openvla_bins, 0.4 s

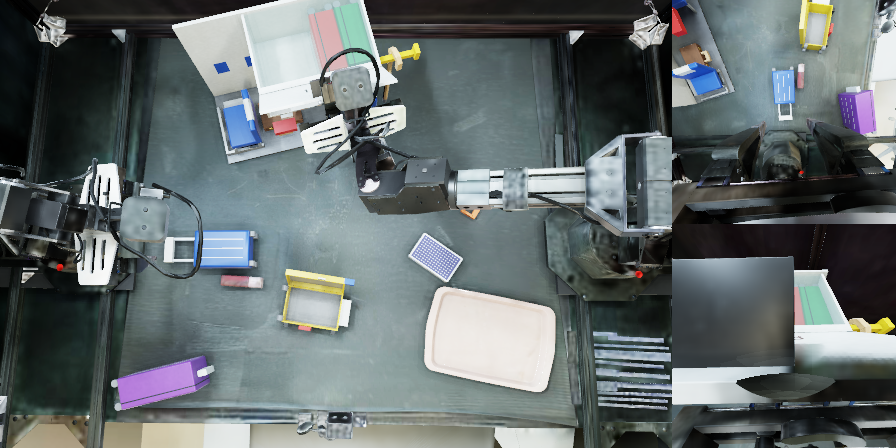R 5 -210 724, -21 -80 56, 97 -24 2, 10. L -268 14 673, 31 16 94, 0 99 -16, 62. Camera 867, -1 -17 -99

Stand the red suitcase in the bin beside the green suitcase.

129 128 129 129 128 128 0 128 128 128 128 128 128 253
